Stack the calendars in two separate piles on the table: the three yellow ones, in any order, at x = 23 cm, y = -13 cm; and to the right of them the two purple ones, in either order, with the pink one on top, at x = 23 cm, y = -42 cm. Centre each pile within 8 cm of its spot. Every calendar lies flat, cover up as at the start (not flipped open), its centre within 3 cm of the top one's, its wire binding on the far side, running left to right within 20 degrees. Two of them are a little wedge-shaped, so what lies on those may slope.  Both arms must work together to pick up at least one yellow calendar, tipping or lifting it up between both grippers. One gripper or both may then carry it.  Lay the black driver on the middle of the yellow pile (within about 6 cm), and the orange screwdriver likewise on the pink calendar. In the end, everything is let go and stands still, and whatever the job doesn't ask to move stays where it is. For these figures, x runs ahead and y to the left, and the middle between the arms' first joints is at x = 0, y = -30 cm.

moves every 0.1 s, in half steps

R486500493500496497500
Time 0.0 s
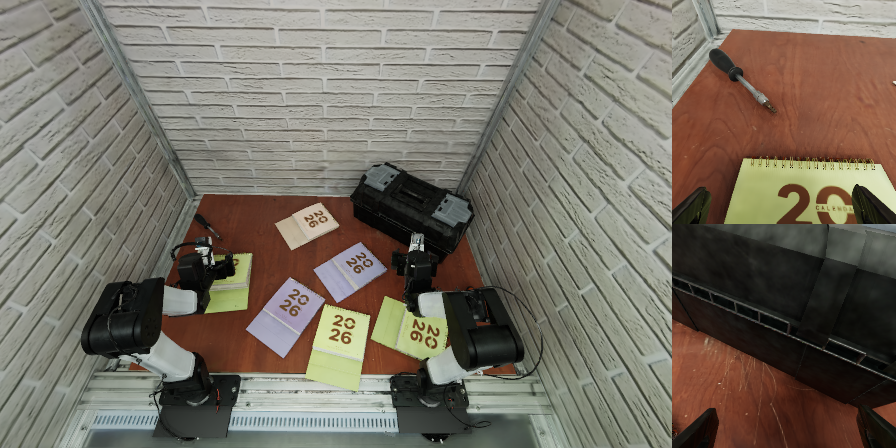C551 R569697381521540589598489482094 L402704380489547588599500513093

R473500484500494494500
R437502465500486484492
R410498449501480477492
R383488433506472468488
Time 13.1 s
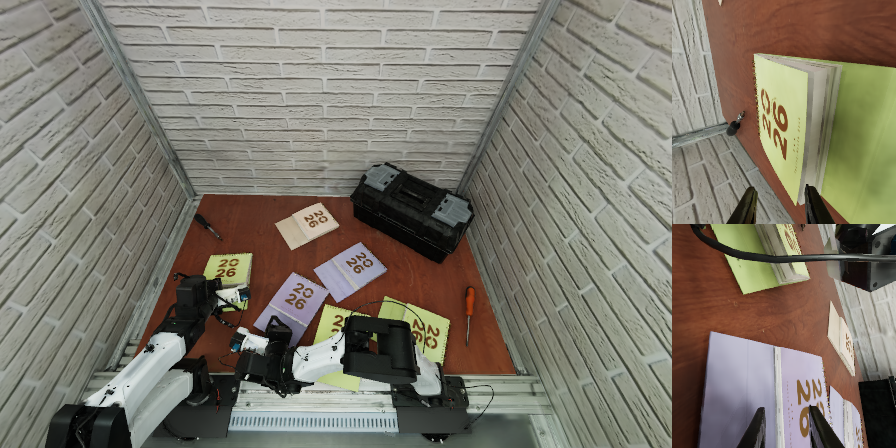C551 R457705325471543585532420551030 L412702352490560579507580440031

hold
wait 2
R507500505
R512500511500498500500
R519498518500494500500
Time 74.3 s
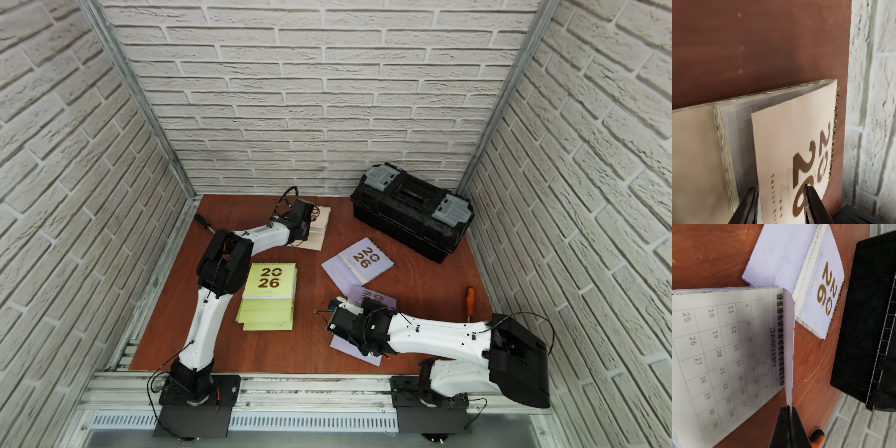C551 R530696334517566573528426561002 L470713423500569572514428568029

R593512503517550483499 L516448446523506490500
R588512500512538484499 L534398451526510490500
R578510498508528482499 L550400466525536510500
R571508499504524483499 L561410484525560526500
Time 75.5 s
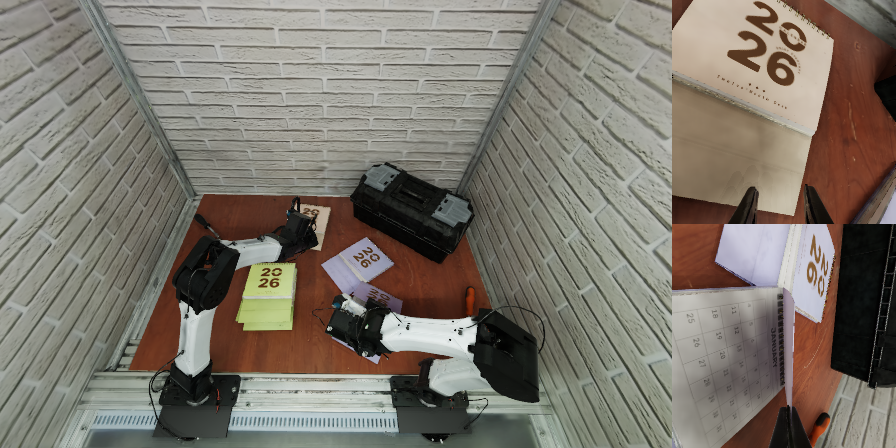C551 R534697335525563574535423554002 L482709402527571565591459508029

R565506499503520482499 L581448474544608544500
R565506499503518482499 L582442476547610541500
R565506499503518482499 L580440473551608540500
R565506499503518482499 L579444465551608540500
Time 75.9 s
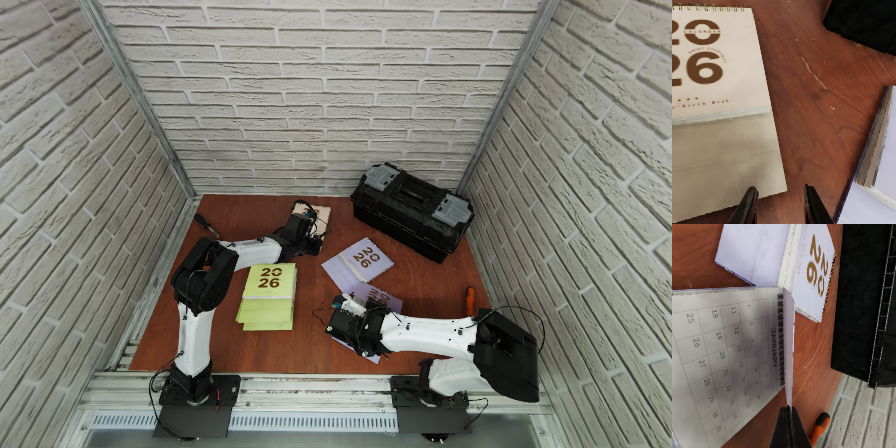C551 R534697335525563574535423553002 L488708398539571558590484459029

R564504500503518482499 L575448461556608536500
R564504500503518482499 L574450457560608532500
R564504500503518482499 L570450455563608527500
R565506499503518482499 L571444456566608524500
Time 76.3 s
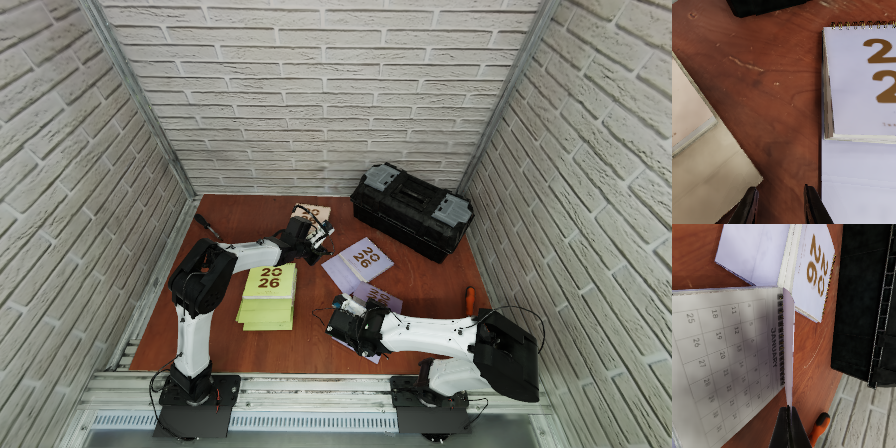C551 R534697335525563574535423553002 L492709391549572550565508425029

R564506500503518482499 L574436459570610519500
R564506500503518482499 L576430460571610517500
R562504498501518483499 L572432455574610515500
R564506500503518482499 L570436449576608513500
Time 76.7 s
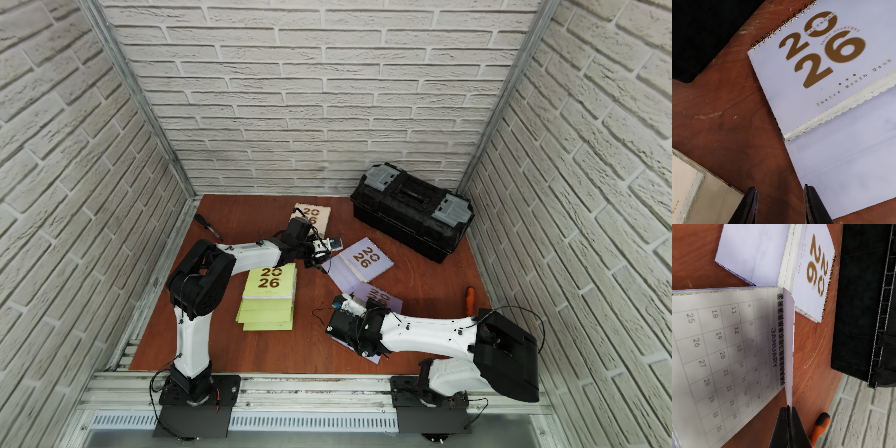C551 R534697335525563574535423553002 L498707385561569539514539409029

R564506500503518482499 L567438446577606509500
R565506499503518482499 L563440442579606505500
R564506500503518482499 L561444442579606502500
R564504500503518482499 L561446442579606500500
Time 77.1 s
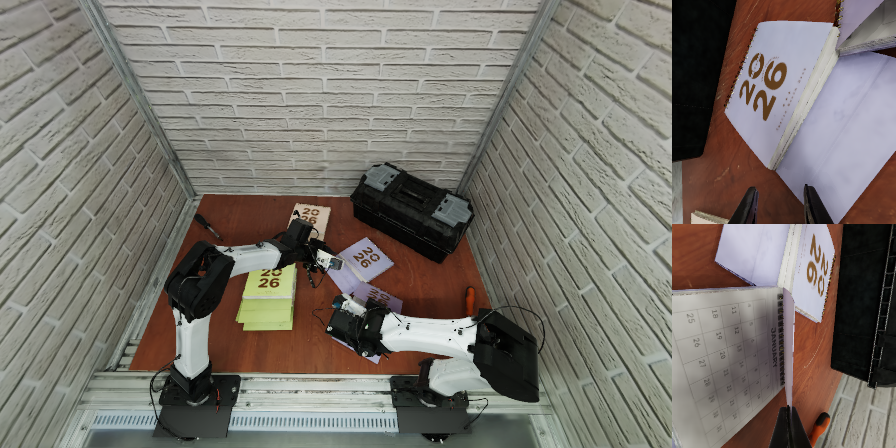C551 R534697335525563574535423553002 L502705378570565528469564429029

R562504498501518483499 L567460449567590494500
R564506500503518482499 L574476454554574492500
R564506500503518482499 L570486468536550490500
R564506500503518482499 L562496483524534487500
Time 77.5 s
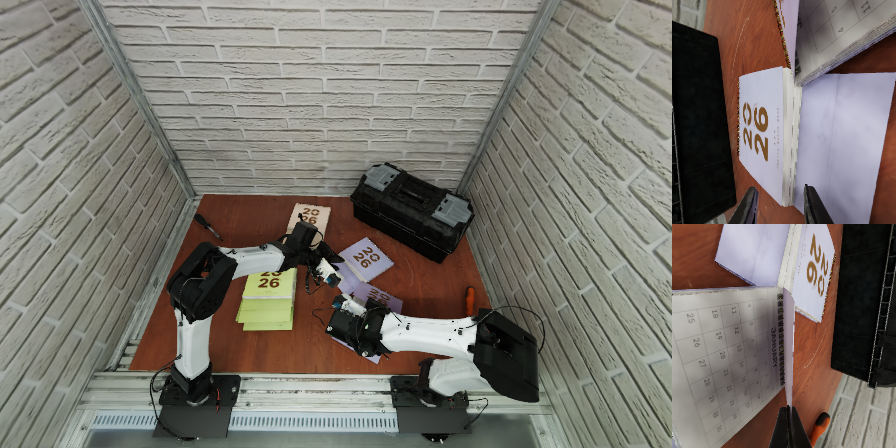C551 R534697335525563574535423553002 L508705372575563519449574456029

R564506500503518482499 L550494496515522487500
R564506500503518482499 L542484503512516484500
R564506500503518482499 L539470505511514482500
R564506500503518482499 L539466505510512481500
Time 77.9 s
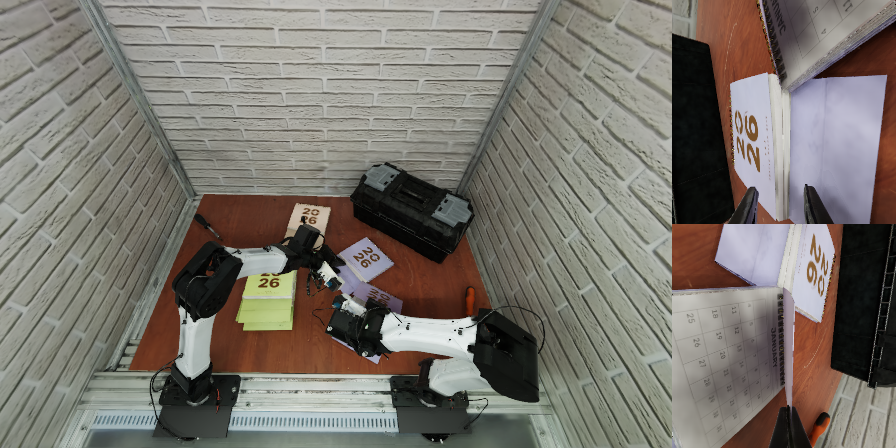C551 R534697335525563574535423553002 L508708371575564518447574459029

R564506500503518482499 L540468503508512482500
R564504500503518482499 L540468503508512482500
R564504500501518483499 L534472502507510483500
R564506500503518482499 L524480500505508488500
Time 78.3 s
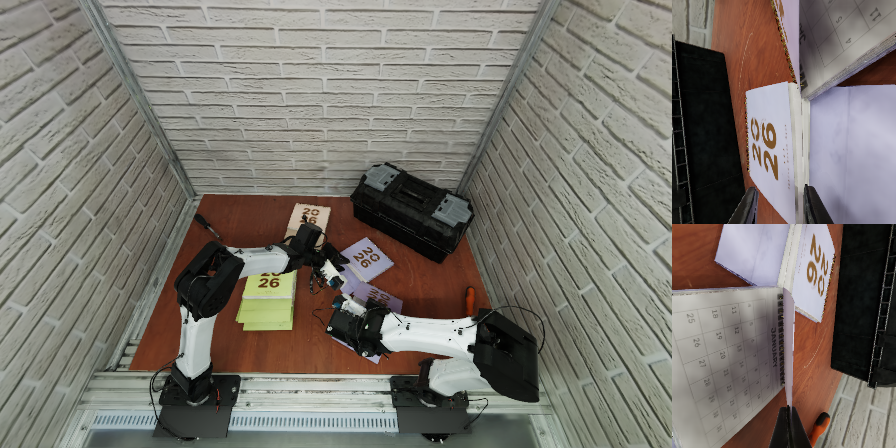C551 R534697335525563574535423553002 L512705372579558517450579464029

R564506500503518482499 L513490499502504493500
R564506500503518482499 L506498500
R564506500503518482499
R564506500503518482499
